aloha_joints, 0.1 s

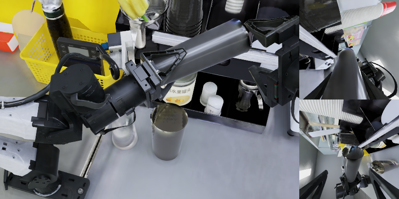R joints 24 43 68 -44 -19 75, 197 -117 397, 68 68 -29, -9 -32 -94, 91. L joints -69 47 27 33 -26 -69, 179 6 347, 72 -66 21, -32 -5 95, 57. Camera -212 -52 770, 57 16 -81, 28 -96 0
[-1.205, 0.828, 0.470, 0.584, -0.448, -1.208, 0.62, 0.423, 0.752, 1.195, -0.768, -0.337, 1.308, 0.99]

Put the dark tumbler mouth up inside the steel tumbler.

[-1.200, 0.817, 0.478, 0.582, -0.437, -1.209, 0.47, 0.423, 0.752, 1.195, -0.768, -0.337, 1.308, 1.00]
